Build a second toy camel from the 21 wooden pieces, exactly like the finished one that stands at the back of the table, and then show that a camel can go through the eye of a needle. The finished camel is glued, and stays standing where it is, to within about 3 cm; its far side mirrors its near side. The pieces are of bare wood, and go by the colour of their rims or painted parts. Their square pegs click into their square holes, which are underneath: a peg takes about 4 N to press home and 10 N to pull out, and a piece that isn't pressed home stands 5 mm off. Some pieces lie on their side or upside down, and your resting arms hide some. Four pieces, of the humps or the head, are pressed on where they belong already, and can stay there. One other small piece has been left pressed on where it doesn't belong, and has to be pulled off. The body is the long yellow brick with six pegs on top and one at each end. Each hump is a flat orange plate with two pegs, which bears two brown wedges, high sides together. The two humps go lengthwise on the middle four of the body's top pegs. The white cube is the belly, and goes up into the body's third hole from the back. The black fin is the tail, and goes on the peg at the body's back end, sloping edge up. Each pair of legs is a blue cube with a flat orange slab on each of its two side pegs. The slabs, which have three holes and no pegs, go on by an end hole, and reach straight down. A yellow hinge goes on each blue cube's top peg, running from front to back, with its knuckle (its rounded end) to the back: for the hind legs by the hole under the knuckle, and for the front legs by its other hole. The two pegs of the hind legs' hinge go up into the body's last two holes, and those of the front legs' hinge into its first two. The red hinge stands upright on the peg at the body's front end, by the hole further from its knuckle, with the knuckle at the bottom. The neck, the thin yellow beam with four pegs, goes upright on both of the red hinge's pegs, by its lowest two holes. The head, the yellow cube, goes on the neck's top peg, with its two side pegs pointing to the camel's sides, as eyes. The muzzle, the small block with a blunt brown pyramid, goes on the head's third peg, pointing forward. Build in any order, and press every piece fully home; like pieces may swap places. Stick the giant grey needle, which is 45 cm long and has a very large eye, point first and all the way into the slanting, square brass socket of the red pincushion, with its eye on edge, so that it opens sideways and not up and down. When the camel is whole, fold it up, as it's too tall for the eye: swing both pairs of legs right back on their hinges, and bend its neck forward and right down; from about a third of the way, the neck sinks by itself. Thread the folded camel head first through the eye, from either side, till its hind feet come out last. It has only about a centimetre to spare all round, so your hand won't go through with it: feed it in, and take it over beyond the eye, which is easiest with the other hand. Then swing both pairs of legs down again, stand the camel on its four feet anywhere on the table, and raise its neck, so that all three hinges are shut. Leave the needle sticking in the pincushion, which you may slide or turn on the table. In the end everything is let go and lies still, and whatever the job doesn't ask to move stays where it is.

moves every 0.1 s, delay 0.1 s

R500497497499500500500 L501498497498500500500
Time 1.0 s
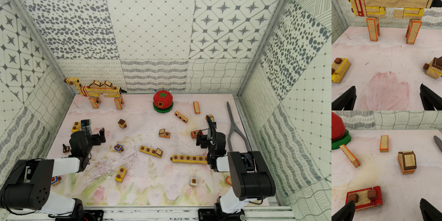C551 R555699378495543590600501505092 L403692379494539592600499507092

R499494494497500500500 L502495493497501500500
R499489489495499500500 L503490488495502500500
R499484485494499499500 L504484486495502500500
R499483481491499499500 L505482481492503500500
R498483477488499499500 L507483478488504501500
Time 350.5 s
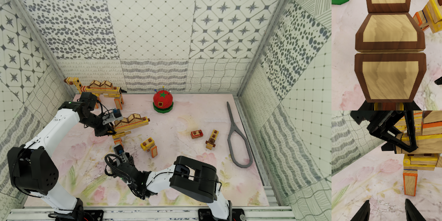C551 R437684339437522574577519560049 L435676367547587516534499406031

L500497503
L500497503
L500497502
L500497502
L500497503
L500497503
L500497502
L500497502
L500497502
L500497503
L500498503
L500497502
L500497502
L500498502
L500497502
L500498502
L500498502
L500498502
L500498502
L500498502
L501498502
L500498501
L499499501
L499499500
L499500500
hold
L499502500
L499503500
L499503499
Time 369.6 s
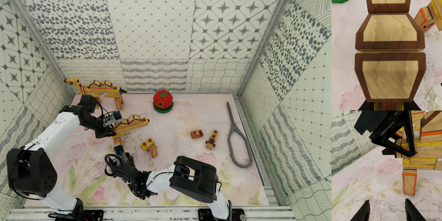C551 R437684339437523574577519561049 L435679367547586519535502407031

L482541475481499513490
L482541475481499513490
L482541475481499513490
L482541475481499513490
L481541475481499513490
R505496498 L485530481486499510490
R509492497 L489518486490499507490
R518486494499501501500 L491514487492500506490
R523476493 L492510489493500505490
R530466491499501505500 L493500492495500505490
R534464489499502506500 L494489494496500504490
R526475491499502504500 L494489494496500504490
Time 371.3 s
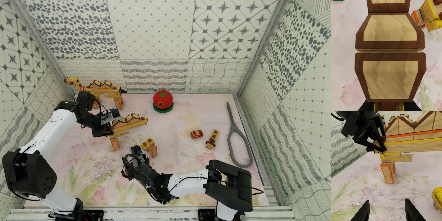C551 R458674333437523574578524558049 L434671363544588518538500407031

R528496490498502502500 L511466478501494502490
R525498491499502503500 L512468474501492502490
R522499492499502503500 L512473471501489502490
R521500492499502503500 L511477469500488502490
R519497493499502504500 L511485466499486501490
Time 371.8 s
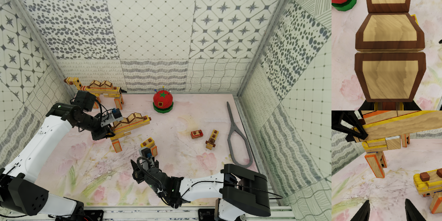C551 R468676330438525575579525557049 L441658351543587524543504410031

R517495494500502505500 L509493465498484501490
R515496495500502504500 L507499471497484502490
R509496497500502504500 L507500476500484500490
R504492498501501504500 L508500482502483499490
R502491499501501504500 L506501491503486499490
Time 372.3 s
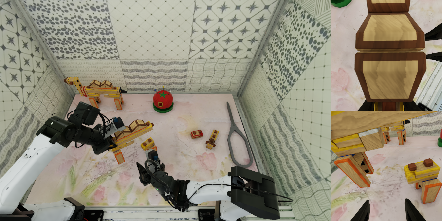C551 R472677328439526575579526555049 L446656334540588526553501416031

R502491499501501504500 L506502498505487498490
R502491499501501504500 L506504505506487497490
R502492499501501504500 L506506506507488498490
R502492499501501504500 L506505509507491498490
R502492499501501503500 L505502514507493498490
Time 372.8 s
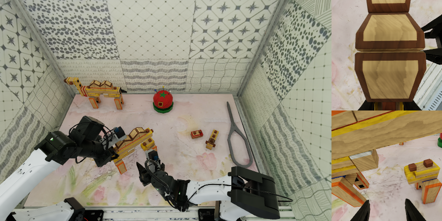C551 R472677328439525575579526555049 L448660327539588529561499421031

R502492499501501503500 L504502518507494498490
R502492499501501503500 L504502517507496499490
R502492499501501503500 L504500516508496499490
R502492499501501503500 L504500516508497499490
R502492499501501503500 L504500516508497499490
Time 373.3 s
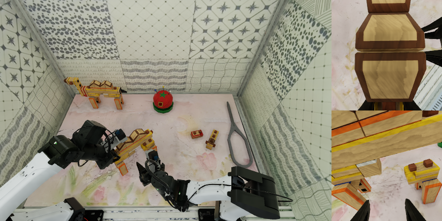C551 R472677328439525575579526555049 L448663328538587530563499423031

R502493499 L504499516507498499490
R501496499 L504497515507498499490
L504494515507498499490
L503493515507498499490
L503494514507498499490
